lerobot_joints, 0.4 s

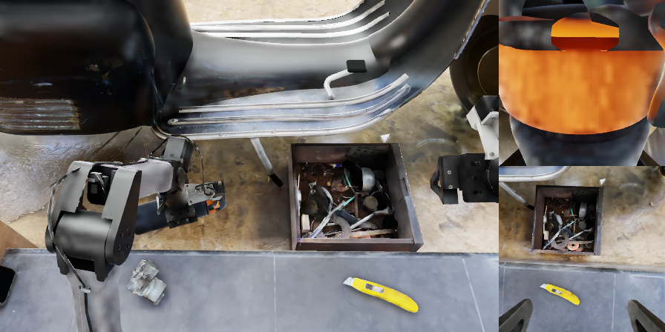R joints -10 77 94 -81 -6 -11, 284 -298 284, 43 4 -90, 5 -100 -2, 92. L joints -9 124 72 -27 -3 63, 404 218 -64, 18 3 -98, -94 -29 -18, 73. Camera -17 25 807, 53 2 -85, 2 -100 -2
{"right_j1.pos": -9.7, "right_j2.pos": 77.3, "right_j3.pos": 94.0, "right_j4.pos": -81.3, "right_j5.pos": -6.0, "right_j6.pos": -10.9, "right_grip.pos": 100, "left_j1.pos": -9.3, "left_j2.pos": 124.5, "left_j3.pos": 72.2, "left_j4.pos": -27.0, "left_j5.pos": -3.0, "left_j6.pos": 63.4, "left_grip.pos": 79}

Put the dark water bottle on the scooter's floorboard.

{"right_j1.pos": -4.9, "right_j2.pos": 74.5, "right_j3.pos": 87.6, "right_j4.pos": -70.5, "right_j5.pos": -12.9, "right_j6.pos": -10.3, "right_grip.pos": 100, "left_j1.pos": -7.9, "left_j2.pos": 115.5, "left_j3.pos": 74.7, "left_j4.pos": -31.9, "left_j5.pos": 3.4, "left_j6.pos": 68.2, "left_grip.pos": 34}
